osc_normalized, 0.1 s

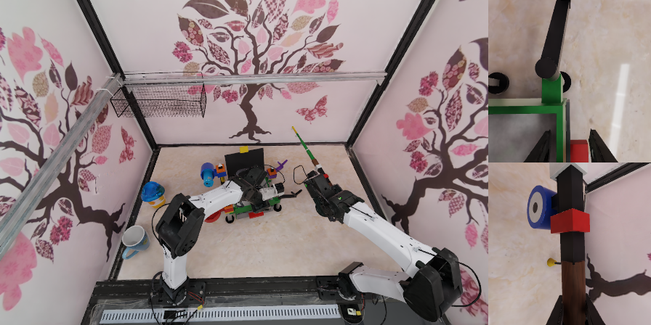R 287 -294 196, 61 -54 -58, 14 -66 74, 20. L 302 -40 94, 12 -52 -85, -98 -21 -1, 36. Camera -125 60 888, 64 -1 -77, -3 -100 -1

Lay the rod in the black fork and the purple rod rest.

[0.000, 0.000, 0.000, 0.000, 0.000, 0.000, 1.00, 0.002, -0.003, -0.001, -0.004, -0.001, -0.004, 0.24]
